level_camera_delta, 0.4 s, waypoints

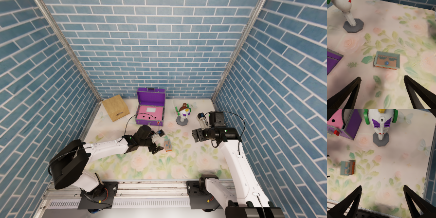R 230 607 315, -11 87 48, 96 -3 27, 90. L -18 719 302, 69 68 25, 38 -3 -93, 89. Camera 801, 1 77 64, 100 -1 0

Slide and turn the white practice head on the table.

R473462605507500505459 L556512503508519488501
